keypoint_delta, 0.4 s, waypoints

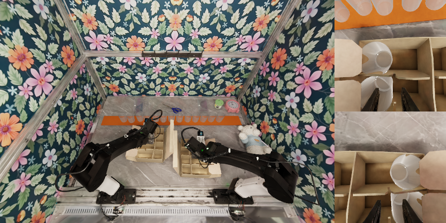R 192 806 351, 11 86 51, 99 -9 -6, 31. L -133 804 439, -7 86 51, 99 11 -5, 32. Camera 883, 0 78 63, 100 0 0

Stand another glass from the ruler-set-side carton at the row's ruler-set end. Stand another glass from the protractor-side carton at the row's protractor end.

R500504499497504497506502497 L501505502504504495496502497
